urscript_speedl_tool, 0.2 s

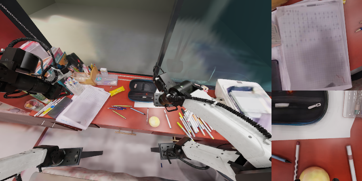R 161 485 240, 2 95 32, 100 0 -5, 33. L -343 398 246, 21 92 34, 85 0 -53, 31. Camera 637, 3 83 55, 100 -4 0

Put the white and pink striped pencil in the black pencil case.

speedl(in_tool([-0.065, -0.088, 0.096, -0.05, -0.10, 0.05]), a=5) # right
rq_move(167) # right
speedl(in_tool([0.020, 0.057, 0.058, -0.20, 0.01, 0.38]), a=5) # left
rq_move(173) # left
